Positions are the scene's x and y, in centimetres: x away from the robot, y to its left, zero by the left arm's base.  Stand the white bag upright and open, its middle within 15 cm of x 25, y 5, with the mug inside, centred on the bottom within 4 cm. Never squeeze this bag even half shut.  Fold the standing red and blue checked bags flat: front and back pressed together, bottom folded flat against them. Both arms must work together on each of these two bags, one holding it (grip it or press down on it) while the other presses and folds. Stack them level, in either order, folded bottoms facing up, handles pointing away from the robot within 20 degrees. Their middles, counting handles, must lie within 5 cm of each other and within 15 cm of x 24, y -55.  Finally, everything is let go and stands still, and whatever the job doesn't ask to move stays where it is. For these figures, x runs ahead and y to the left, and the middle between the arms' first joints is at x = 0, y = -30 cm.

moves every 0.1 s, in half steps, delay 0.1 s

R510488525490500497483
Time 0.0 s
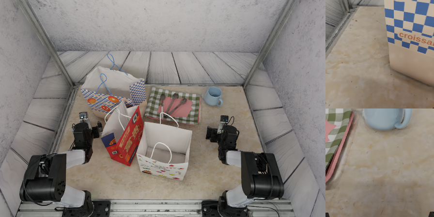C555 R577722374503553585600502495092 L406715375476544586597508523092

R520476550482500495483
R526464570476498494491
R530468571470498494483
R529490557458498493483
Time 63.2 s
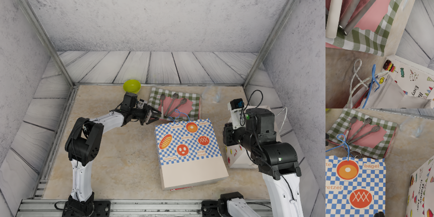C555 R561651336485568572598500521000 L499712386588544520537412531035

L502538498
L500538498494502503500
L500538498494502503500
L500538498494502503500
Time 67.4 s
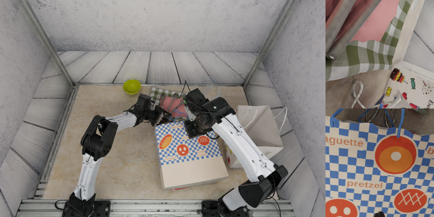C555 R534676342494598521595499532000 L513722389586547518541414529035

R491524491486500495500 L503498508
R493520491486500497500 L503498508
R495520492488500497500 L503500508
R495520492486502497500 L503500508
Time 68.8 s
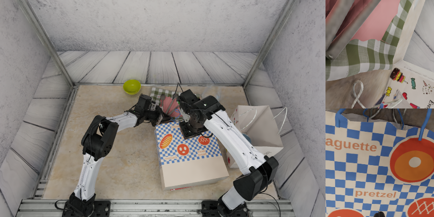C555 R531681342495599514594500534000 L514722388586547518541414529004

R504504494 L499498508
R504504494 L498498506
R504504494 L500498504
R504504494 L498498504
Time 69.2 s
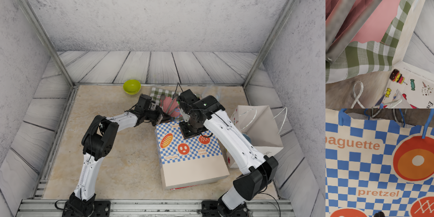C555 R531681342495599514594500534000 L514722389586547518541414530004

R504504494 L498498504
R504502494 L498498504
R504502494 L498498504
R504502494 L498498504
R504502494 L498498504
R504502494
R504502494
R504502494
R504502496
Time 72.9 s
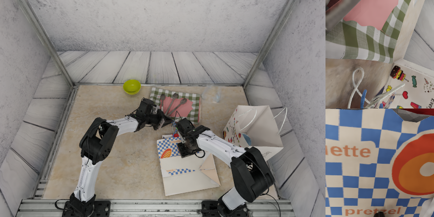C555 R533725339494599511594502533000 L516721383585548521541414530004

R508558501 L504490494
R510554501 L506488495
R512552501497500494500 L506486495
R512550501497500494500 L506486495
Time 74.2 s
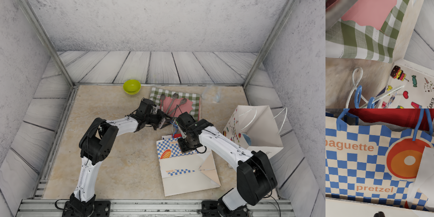C555 R532713341494599513594501533000 L516721383585548521541413528025

R547432484509508487517 L502496496
R551416490515510487513 L502496496
R553404492523512490517 L483488493496504498500
R559404489525514490517 L463480489496504500500
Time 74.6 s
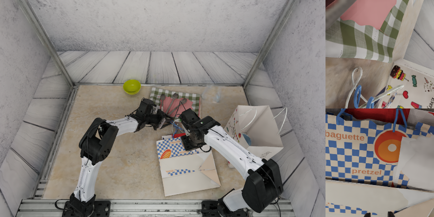C555 R537700340498598520595496530025 L516720383585547521541413528025

R564410483523514488509 L445476483494506500500
R551434486517512489500 L451484486494506502500
R551434488519514490511 L449490484493502507500
R553432488521514490511 L450496476491500513500
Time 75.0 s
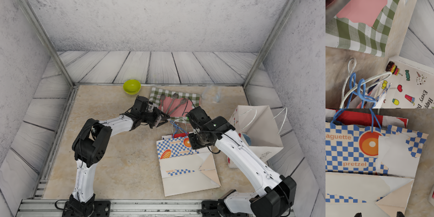C555 R542690337502596528596491525036 L511714382586546522540412527025

R559418487525516490506 L442494471491496517500
R551428490523514492500 L454494478493496515500
R561412487527516490500 L437472481500490524500
R572398484531518487500 L426456478503486534500
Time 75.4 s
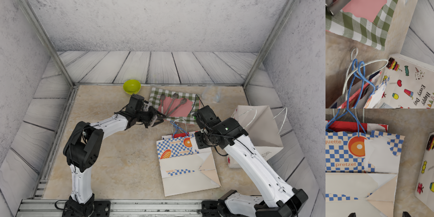C555 R548679336505592538597487519044 L505708379584550523544414528025

R584376483539518487500 L418426475509484539500
R590366479545518488500 L415402479513484541500
R598378478543516487500 L413400479515484543500
R602394478541510485500 L409402479514482545500
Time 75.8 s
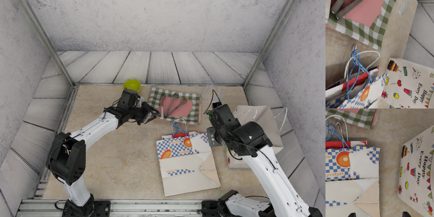C555 R559658334511581557598482507044 L494688376573558535554419522025

R598424484533506485500 L408432472511482543500
R585444489529502484500 L410456473507484541500
R570452500529498486500 L412472475503486538500
R543466510523494490500 L429490484499488532500
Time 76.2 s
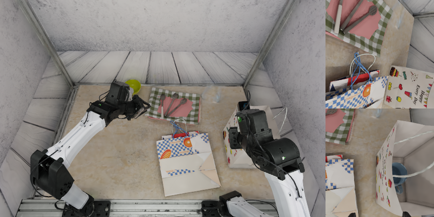C555 R575648329520571567597477496044 L483673371561564546565426518025

R541466509523492492500 L429486482502490530500
R546460508527492492500 L424480478504490530500
R560456507531496492500 L414470475506488531500
R539460509527490492500 L427472482506490527500
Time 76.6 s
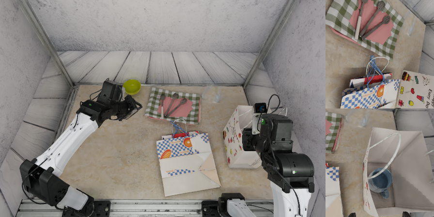C555 R586644327525565572596476488044 L474668368551569551572433519025

R537456511529490490500 L425472480506490527500
R543458514529492488500 L423478480506490529500
R561458509531500487500 L414476475506488531500
R545460510527496486500 L427478480504490524500
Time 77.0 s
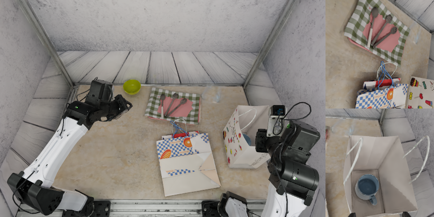C555 R594641326530559575595476481044 L465663365543570557576438519025

R533472515525492486500 L428474478506490525500
R531486517523492486500 L424474478506490527500
R539500513521496488500 L414472475506490531500
R531492513519498488500 L431478480504492526500
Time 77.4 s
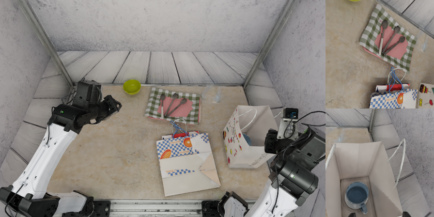C555 R603642325535552578594477474044 L453655361532570564581445519025

R527496516519496488500 L431476480504492526500
R525502518519496488500 L430478478504492526500
R531516515519498488500 L416472477504490528500
R525506514517498487500 L433478480504492524500
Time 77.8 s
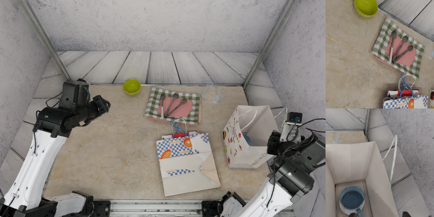C555 R607647326536549580593479471044 L443649358523568570585452519025

R525504514517498487500 L435476481504492526500
R527504514519500486500 L431478480506492527500
R533518513519502488500 L417470481508488529500
R525508512515500487500 L437478485504490524500
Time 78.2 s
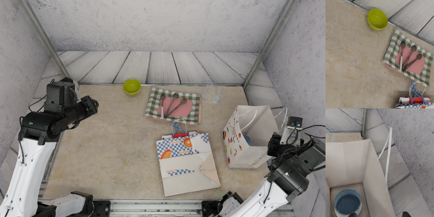C555 R611652327537546581593480469044 L435644355514566574588458520025

R517486511515500487500 L435482489506490527500
R509470509513498487500 L424490492508490531500
R505474506511498489500 L422498496506488529500
R504480504509498491500 L418496495509488533500
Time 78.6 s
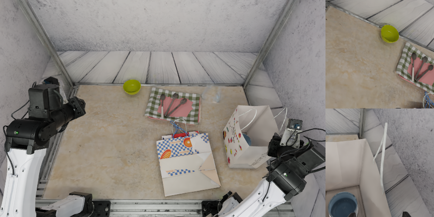C555 R613654328538543582593479468044 L423638351501560580591467524025

R504482504509500491500 L418494499513488535500
R504484504509500493500 L425498506511490531500
R504484502509500493500 L423496504513490531500
R504486502507500493500 L419492505513492533500
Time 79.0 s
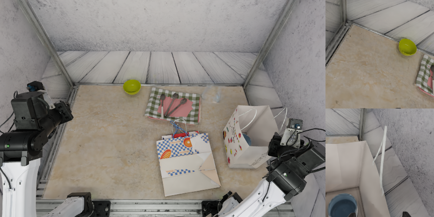C555 R613653328538542582592479468044 L411637348488552584593477528025

R504486502507500493500 L437498509510494525500
R504488502507500493500 L437494509510494525500
R504486502507500493500 L439496509510496525500
R502486502507500493500 L433500507508492525500
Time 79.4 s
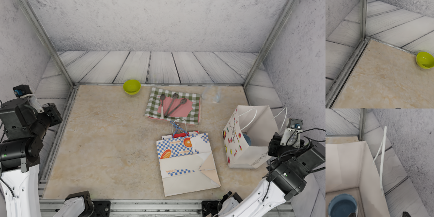C555 R613653328538542583592479468044 L401636346476545586593486533025

R504488502507500493500 L455498510505498518500
R504488502507500493500 L465496515505500516500
R504486502507500493500 L467500515503500514500
R502488502507500493500 L463506511503498512500
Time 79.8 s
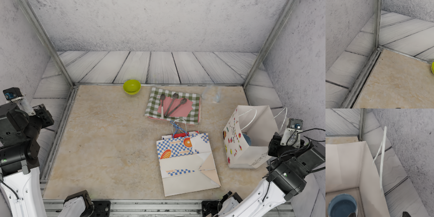C555 R613653328538542583592479468044 L393635345468539586592493538025

R502488502507500493500 L467504511503500510500
R504488502507500493500 L471502512501500508500
R504488502507500493500 L477502512501502508500
R504488502506500495500 L479506512500502506500
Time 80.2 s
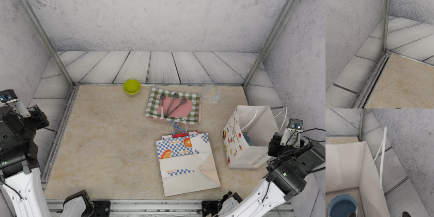C555 R613653328538542583592479468044 L388634344463535586591496540025

R504488502506500495500 L477510512500500506500
R504488502506500495500 L477508512500500506500
R504488502506500495500 L481508512
R504488502506500495500 L487508513
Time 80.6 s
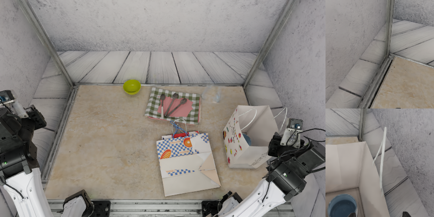C555 R613653328538541583592478468044 L385634343461533586591499542025

R502490502504500494500 L491508513
R502494502504500494500 L493510513
R500496502 L493512513
L493512513
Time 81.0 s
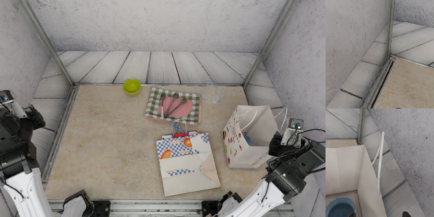C555 R613652329539539583592477468044 L385634343461531586591499542025

L493512513
L493514513
L493512513
L493512511
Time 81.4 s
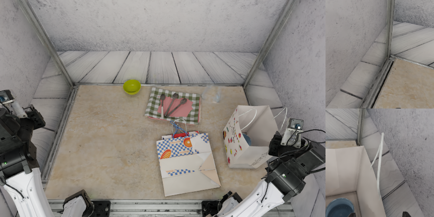C555 R613652329539538584592477467044 L385634343461531587591500541025

L493510511
L493510509
L493510509
L493510509
L493512511
L493512511
L495508508
L495508508
L495508508
L495508508
L495508508
L495508508
L496508506
L498506504
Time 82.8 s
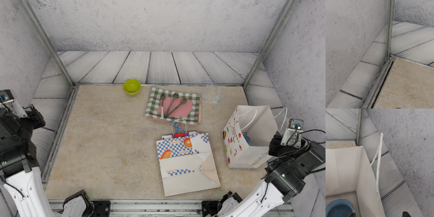C555 R614652329540538584591477467044 L384634344461532587591500541025

hold
hold
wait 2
R514512523498502502500
R530524547496504502500
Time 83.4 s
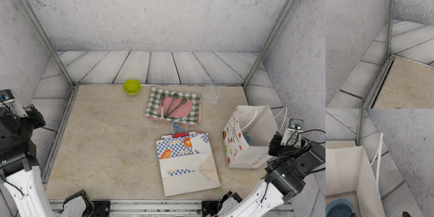C555 R614652329540538583591476467044 L384635345461532586591500541025

R539532559496506502500
R543534560496506502500
R536524553498506500500
R527508542502506496500
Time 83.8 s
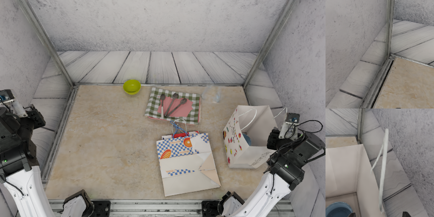C555 R618660339538544581592479468044 L384635345461532586591500541025

R519502534504504496500
R516498525504504496500
R514502521
R509502515500500498460
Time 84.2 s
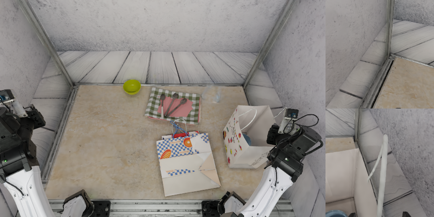C555 R621660343540543581592478467044 L384635345461532586591500541025

R505502510500500498460
R502500506500500500478
R500498506
R500498506
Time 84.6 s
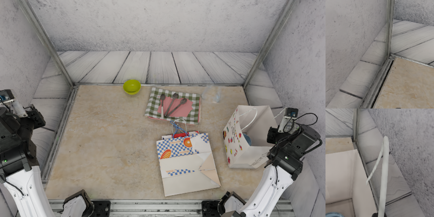C555 R621661343541543581591477466003 L384635345461532586591500541025

R500498506
R491450507506496500498
R483402509510494501498
R475364512510492499498
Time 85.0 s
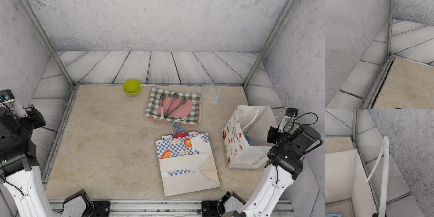C555 R621660343540544580591477466003 L384635345461532586591500541025

R469332513516490495498
R456330520521484492498
R446348524518482495498
R421372534514472497498
